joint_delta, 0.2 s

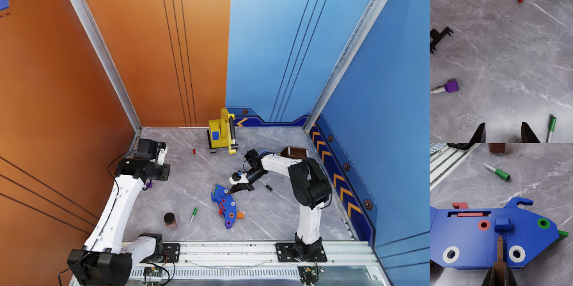R joints 25 115 72 -48 -57 -90, 254 -34 67, -35 75 -56, 91 42 -2, 10. L joints -5 67 70 -64 2 3, 267 275 219, 47 -7 -88, -14 -99 0, 34. Camera -128 55 874, 65 0 -76, 0 -100 0

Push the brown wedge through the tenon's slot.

R506493500512520511490 L500500500500500500501
